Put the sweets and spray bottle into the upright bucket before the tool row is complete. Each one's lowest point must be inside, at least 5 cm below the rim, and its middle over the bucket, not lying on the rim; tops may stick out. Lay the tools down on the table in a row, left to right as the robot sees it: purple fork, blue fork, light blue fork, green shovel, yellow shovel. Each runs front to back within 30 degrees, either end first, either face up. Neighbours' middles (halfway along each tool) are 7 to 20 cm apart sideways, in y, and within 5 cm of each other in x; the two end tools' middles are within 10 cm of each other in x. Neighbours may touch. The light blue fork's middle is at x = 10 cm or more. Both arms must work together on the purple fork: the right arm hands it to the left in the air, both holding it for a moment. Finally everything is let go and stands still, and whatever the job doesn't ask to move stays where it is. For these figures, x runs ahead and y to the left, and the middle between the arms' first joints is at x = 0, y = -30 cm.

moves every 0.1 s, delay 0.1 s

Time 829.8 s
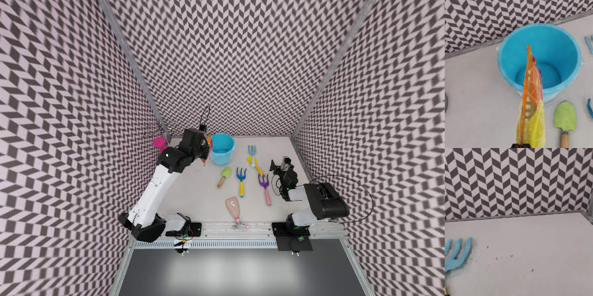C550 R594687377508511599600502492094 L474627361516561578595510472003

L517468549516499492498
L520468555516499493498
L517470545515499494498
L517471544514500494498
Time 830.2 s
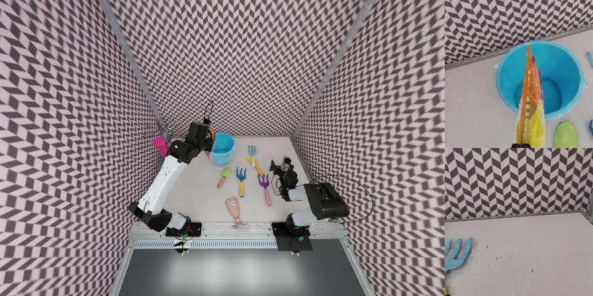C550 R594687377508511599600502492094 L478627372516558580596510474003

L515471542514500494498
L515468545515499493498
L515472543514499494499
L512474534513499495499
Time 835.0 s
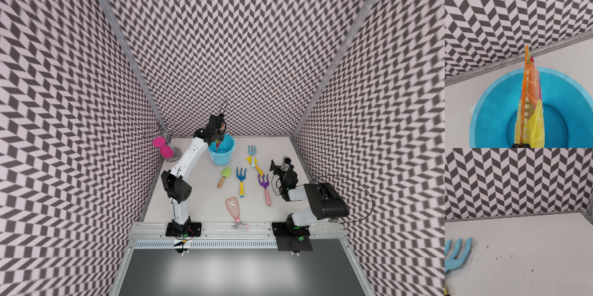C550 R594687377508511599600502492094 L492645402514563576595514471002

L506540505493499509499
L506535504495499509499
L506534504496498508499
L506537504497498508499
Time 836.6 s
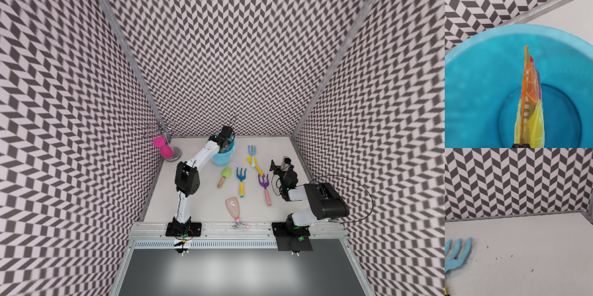C550 R594687377508511599600502492094 L498673406503573568591526468002

L498515497498499504499
L498510497498499504499
L498509497499499503529
L498508498499499503529
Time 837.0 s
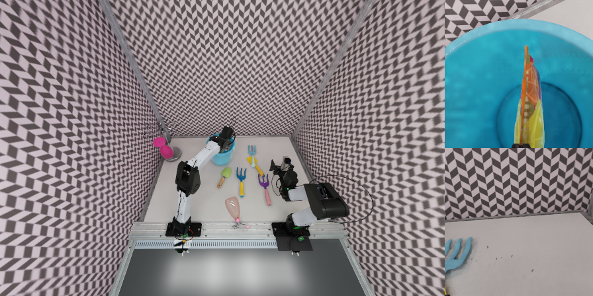C550 R594687377508511599600502492094 L499675406502573568591527468007

L498508497499499503519
L498509497498499503500
L498509496498499503500
L498509496498499503500
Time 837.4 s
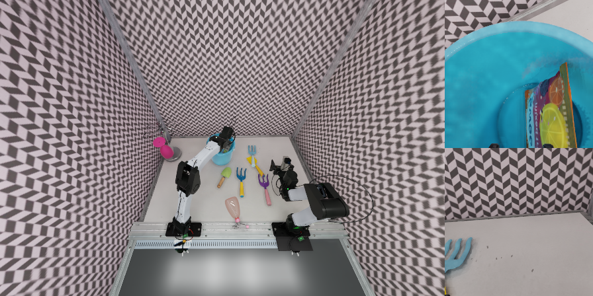C550 R594687377508511599600502492094 L499674407502573568591527468030

L498509496498499503500
L498509497498499503500
L497509497498499502500
L498509497498499502500
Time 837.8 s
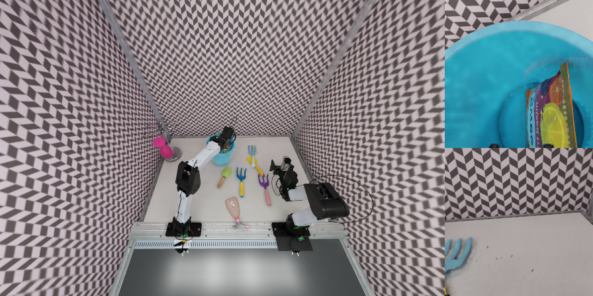C550 R594687377508511599600502492094 L499675407501573569591528469030

L498507498
L499503499
hold
hold
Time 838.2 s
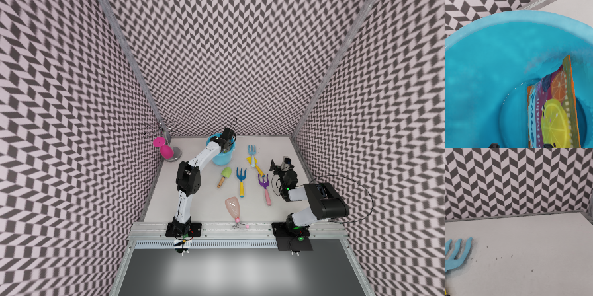C550 R594687377508511599600502492094 L498677406499574568590530469030

hold
L498493493498500501500
L496486487496500502500
L497471483497500501500
L499454483
L503450482502503499500
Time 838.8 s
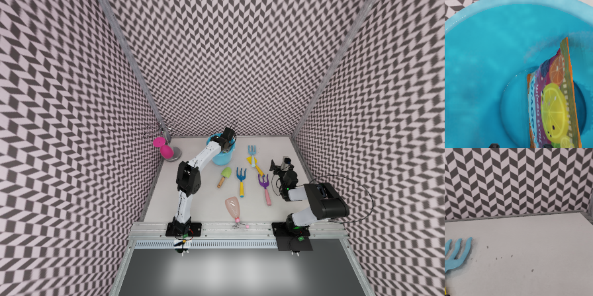C550 R594687377508511599600502492094 L498675403497577564589531467030

L504453479503506500500
L505467471502512503500
L506473465502517506500
L506479460502521508500
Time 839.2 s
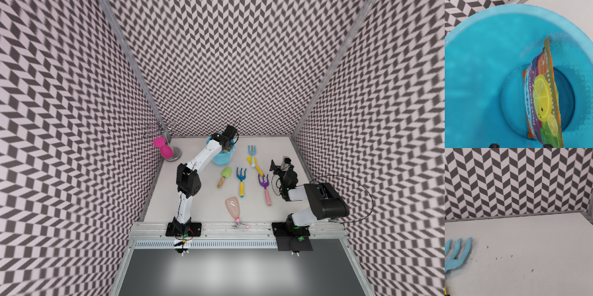C550 R594687377508511599600502492094 L500669397499578563586533461030

L507485459501523509500
L509489460500525510500
L510491461500526510500
L511492461500526509500
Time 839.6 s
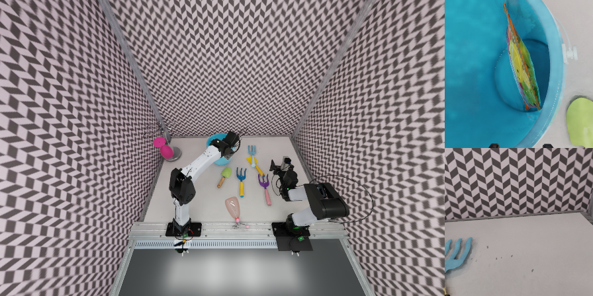C550 R594687377508511599600502492094 L501670383501580559570542442030

L510493460499526509500
L510492461499526508500
L510492460499526509500
L508495458498526509500
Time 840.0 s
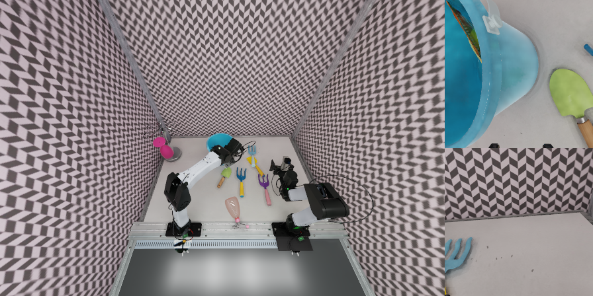C550 R594687377508511599600502492094 L504672371505583555547547425030

L508496457497526510500
L507498457497526510500
L506498457497526511500
L505500456496525511500
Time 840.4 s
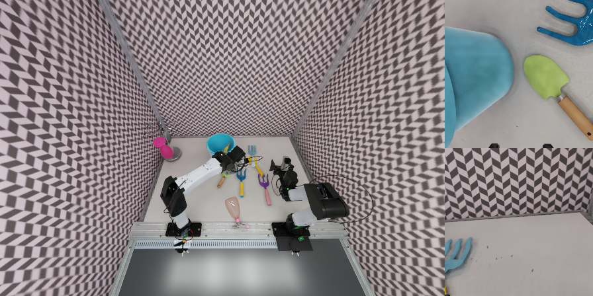C550 R594687377508511599600502492094 L507675358507586551521548415030

L505499457496525511500
L504500457496525511500
L503500457495525511500
L502501457495524511500
